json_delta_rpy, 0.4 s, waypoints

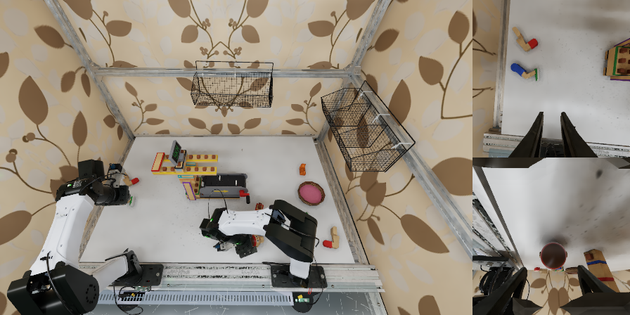R 119 -133 60, 13 -49 -86, 97 25 0, 77. L 241 363 181, 41 4 -91, 8 -100 -1, 28. Camera -112 -76 867, 63 1 -78, 1 -100 0

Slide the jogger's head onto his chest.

{"right": {"position": {"x": 5.8, "y": -17.7, "z": -34.4}, "rotation": {"roll": 0.4, "pitch": -0.3, "yaw": 0.3}, "grip": 0.81}, "left": {"grip": 0.30}}
